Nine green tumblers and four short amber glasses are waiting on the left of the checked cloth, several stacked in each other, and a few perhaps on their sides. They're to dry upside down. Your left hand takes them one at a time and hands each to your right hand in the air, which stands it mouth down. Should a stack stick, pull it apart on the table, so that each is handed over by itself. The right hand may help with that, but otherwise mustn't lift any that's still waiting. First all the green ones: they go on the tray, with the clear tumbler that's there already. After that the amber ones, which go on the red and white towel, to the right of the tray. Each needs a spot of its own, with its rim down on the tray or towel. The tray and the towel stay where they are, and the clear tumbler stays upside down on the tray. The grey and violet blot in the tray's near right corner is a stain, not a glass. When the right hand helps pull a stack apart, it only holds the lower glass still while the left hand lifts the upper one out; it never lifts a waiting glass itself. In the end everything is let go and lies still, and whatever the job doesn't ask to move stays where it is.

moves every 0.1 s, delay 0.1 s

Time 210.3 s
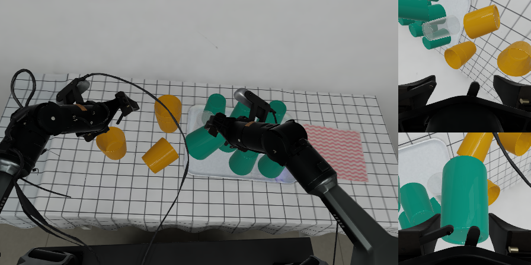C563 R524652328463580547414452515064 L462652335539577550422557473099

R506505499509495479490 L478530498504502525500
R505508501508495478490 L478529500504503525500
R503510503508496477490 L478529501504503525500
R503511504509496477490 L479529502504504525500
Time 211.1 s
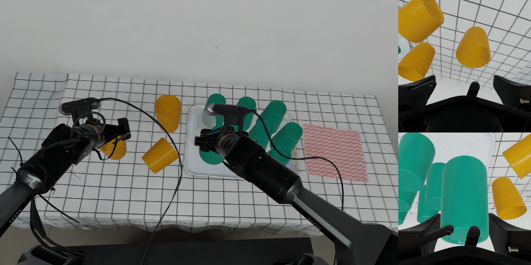C563 R526659327496582557400496498064 L450668333502584555403514482099

R503517503 L496522505501505511500
R502518504 L497523504501505510500
R500513504 L498519504501505509500
R500509505 L499518504500504506500
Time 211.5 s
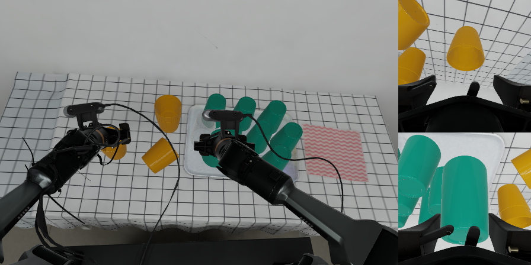C563 R527665327500583556400501498064 L448673334494582556401504484099

R500506504 L500517503500504504500
R501506504 L501518503500503503500
R501506504 L501518503500503502500
R501506504 L501518503499503502500
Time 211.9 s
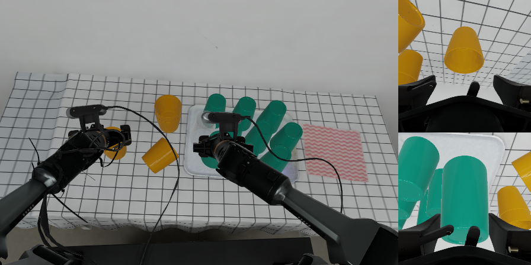C563 R526667327499583556400501497064 L447676335493582557401503484099

R501506505 L501518502499504503500
R501505504 L500515501499503503500
R502503504 L499512501500503503500
R502501504 L500510501500503502500
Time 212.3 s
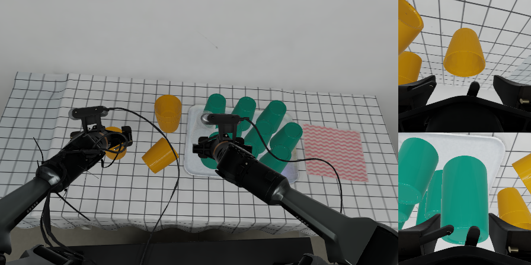C563 R526668327499583556400501497064 L448678335493582557401502484099

R502501504 L501510500499503502500
R502500504 L500510500499503502500
R502501504 L500510500499503502500
R502501504 L500510500499503502500
R502500504 L500510500499503503500
R502501504 L500510500499503503500
R502501504 L500510500499503502500
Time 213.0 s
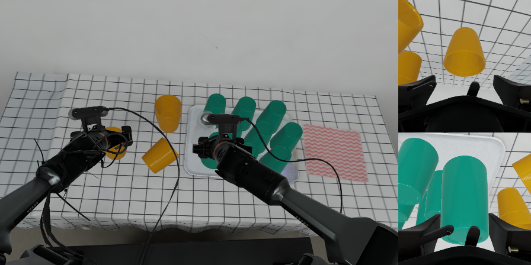C563 R526668327499582557400501497064 L448678335493582557401503484099

R502500504 L500510499499504502500
R502500504 L500510499499504503500
R502501504 L500510500499503503500
R502501504 L500509500499503502500
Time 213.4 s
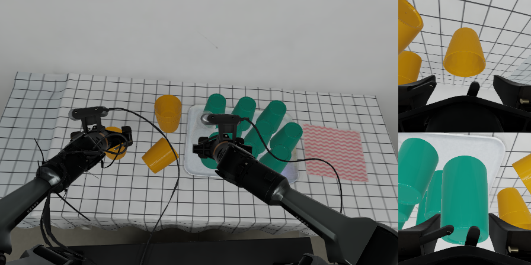C563 R526668327499582557400501497064 L448678335493582557401503484099

R502500504 L500509500499503502500
R502500504 L500509500499503503500
R502501504 L500509500499503502500
R502501504 L500509500499503502500
R502500504 L500509500499504503500
R502500504 L500509500499503503500
R502501504 L500509500499503502500
R502501504 L500510500498503502500
R502501504 L500510500498504503500
R502500504 L500509500499503502500
R502500504 L500509500499503502500
R502501503 L500509500499503502500
R502501503 L500509500499503502500
